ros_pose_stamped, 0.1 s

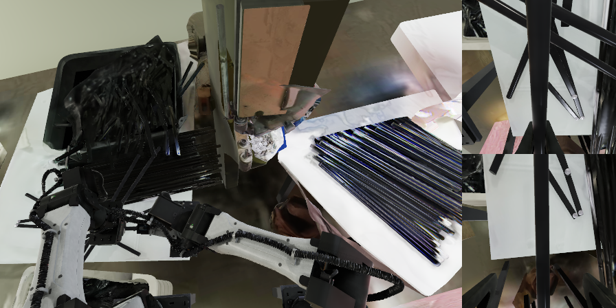R 199 137 86, 19 32 -93, 98 -8 18, 88. L 210 301 86, 0 -4 -100, 100 -6 0, 10. Camera 54 12 798, 45 -3 -89, -7 -100 0
right_pose: {position: {x: 0.1993, y: 0.1367, z: 0.0861}, orientation: {x: -0.710, y: -0.678, z: -0.183, w: 0.049}}
right_gripper: {position: 0.0877}
left_pose: {position: {x: 0.2098, y: 0.3007, z: 0.0857}, orientation: {x: 0.727, y: 0.686, z: -0.014, w: 0.016}}
left_gripper: {position: 0.0102}

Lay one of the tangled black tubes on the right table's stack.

right_pose: {position: {x: 0.1974, y: 0.1375, z: 0.0840}, orientation: {x: -0.708, y: -0.680, z: -0.181, w: 0.052}}
right_gripper: {position: 0.0865}
left_pose: {position: {x: 0.2066, y: 0.3004, z: 0.0905}, orientation: {x: 0.732, y: 0.681, z: -0.011, w: 0.014}}
left_gripper: {position: 0.0000}
